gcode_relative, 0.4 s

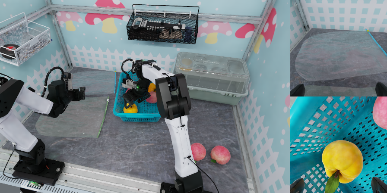R 370 -11 92, -7 37 -93, 81 -52 -27, 92. L 395 317 119, 94 15 -31, 15 -99 -1, 94. Camera -242 -194 744, 71 14 -69, 19 -98 0

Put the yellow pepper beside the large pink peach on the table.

T1 G91 G1 X-1.1 Y8.1 Z-23.1 A0.0 B0.0 C-0.1 S93.8
